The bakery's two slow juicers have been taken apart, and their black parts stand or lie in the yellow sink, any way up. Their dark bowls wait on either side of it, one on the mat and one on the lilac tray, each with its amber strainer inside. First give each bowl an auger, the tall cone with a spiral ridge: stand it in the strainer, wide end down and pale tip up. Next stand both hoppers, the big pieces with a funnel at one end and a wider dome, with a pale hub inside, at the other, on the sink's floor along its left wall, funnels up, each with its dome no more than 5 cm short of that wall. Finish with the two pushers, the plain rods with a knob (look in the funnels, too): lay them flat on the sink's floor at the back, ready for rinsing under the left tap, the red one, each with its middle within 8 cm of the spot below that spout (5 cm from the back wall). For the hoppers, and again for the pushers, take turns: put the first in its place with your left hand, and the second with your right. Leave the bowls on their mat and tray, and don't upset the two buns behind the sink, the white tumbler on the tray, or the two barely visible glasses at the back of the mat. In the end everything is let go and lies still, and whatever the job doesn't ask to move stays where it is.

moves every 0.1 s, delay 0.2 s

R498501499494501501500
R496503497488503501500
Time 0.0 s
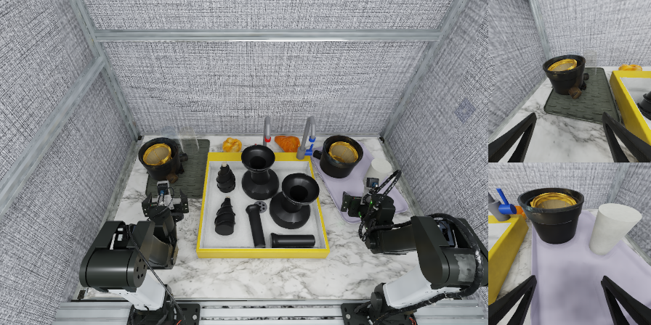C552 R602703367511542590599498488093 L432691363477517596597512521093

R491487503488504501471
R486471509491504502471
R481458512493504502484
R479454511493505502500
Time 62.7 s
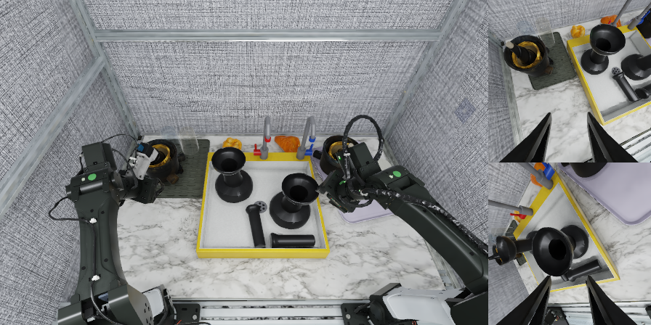C552 R558668344477586545574546450051 L436658348527576559593495464050

R489531521502500501500
R490527517501500500500
R493519513
R495515509501500500500
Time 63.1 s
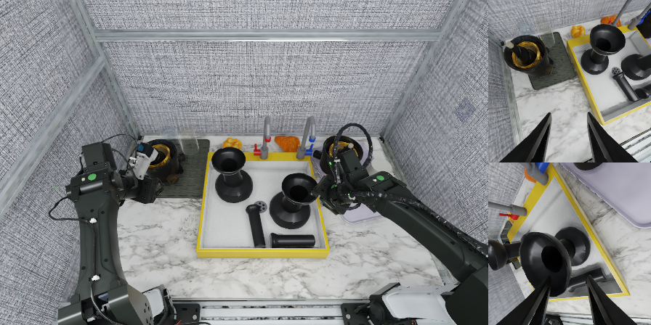C552 R557678348477587544574545450051 L436658348527576559593495464050

R497510505
R497506505
R497503503
R498504502
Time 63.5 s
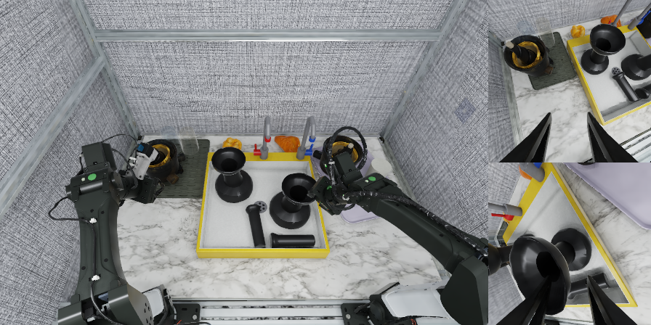C552 R556682350477587544574545450051 L436658348527576559593495464050

R498504502500500499460
R498504502500500499460
R499503502500500499468
R501502501500500499489
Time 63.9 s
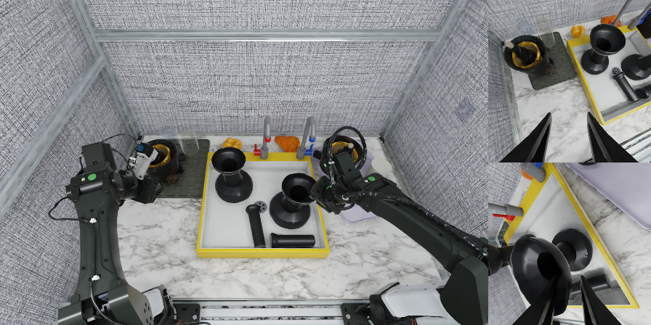C552 R555682350477587544574545450022 L436658348527576559593495464050

R502502500500500499490
R502503499499500499490
R502503499499500499490
R503500497498500498490
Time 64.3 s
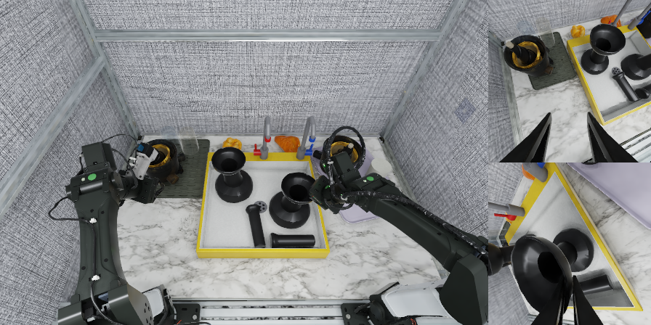C552 R554682351476586545574546451011 L436658348527576559593495464050

R505497494497500498490
R505490493496500497490
R506483492496500497490
R506474491496500497491
R505467492497500498491
R501459494
R497452496501500500490
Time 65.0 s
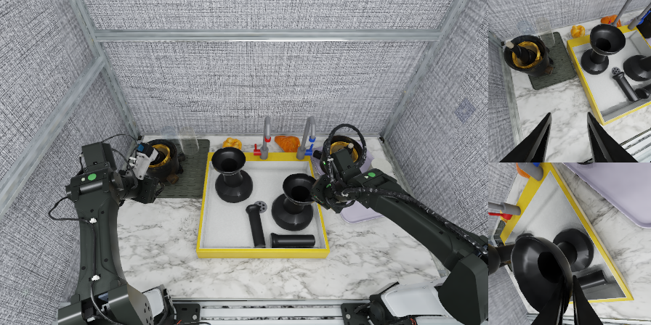C552 R556680348479589540575541448011 L436658348527576559593495464050

R490444495503499501491
R486441493504498501491
R471443490504496502491
R458446489504494503491
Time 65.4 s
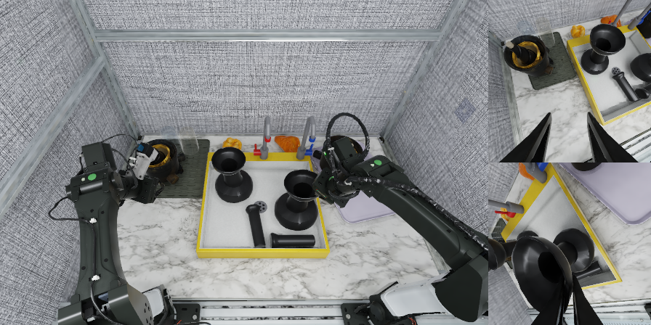C552 R555669347482591538577537448010 L436658348527576559593495464050

R452459489504494505491
R454470490503494506491
R460477491503496506491
R473479496504498505491
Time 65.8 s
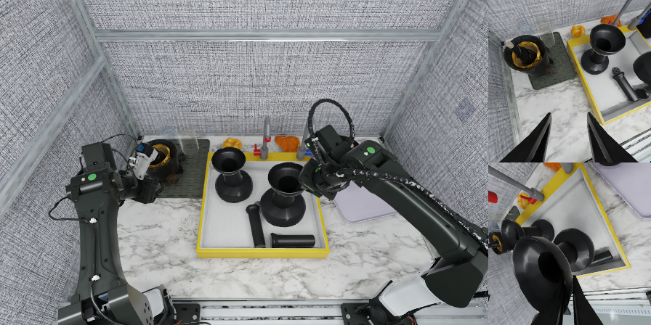C552 R541658343478590537581538456010 L436658348527576559593495464050

R470479497505498506491
R466479496506497507491
R458479495506496507491
R452481497506496509491
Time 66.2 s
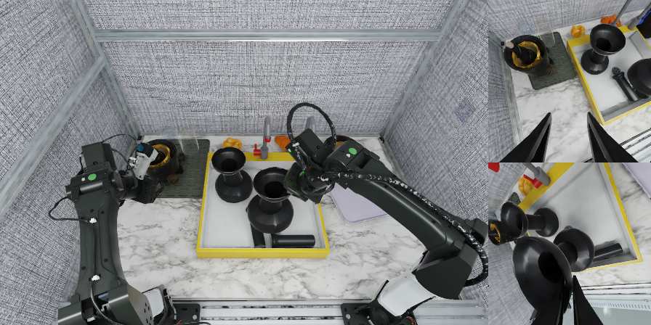C552 R531658340476591534584537460010 L436658348527576559593495464050

R451482502508497510491
R456481506509498510491
R458483508509499511491
R459484508509499511491
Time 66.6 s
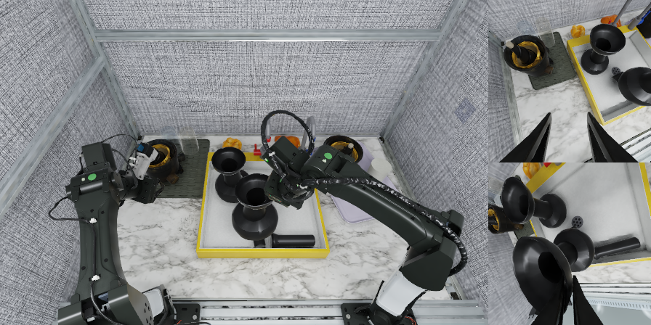C552 R518660337474591532587536466010 L436658348527576559593495464050

R462486507509500511491
R465487507508500510491
R469488507508501511491
R473488508508501511491
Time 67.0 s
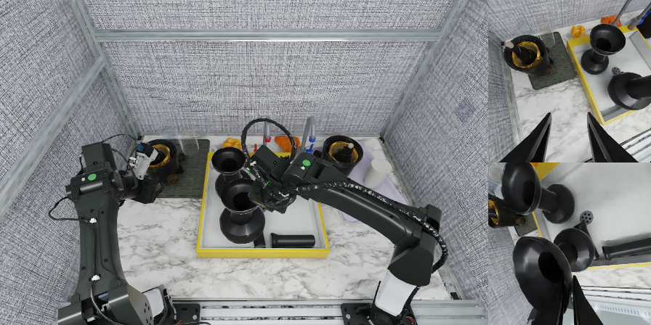C552 R508665336473591532588537470010 L436658348527576559593495464050

R477487508508502510491
R483489506506502508491
R487491505505502507491
R490492505504501506491
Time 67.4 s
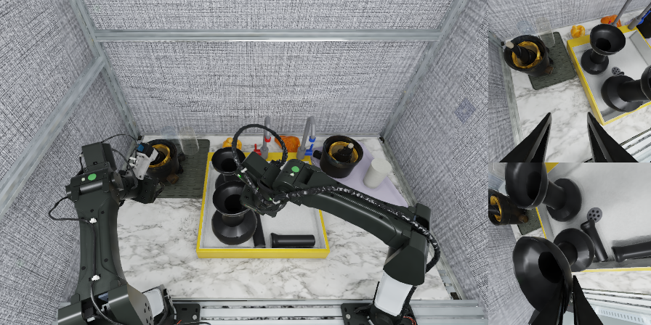C552 R503667336471589534587540471010 L436658348527576559593495464050

R491492504504501506491
R491490504504501506491
R490490504504501507491
R490489504504501507491
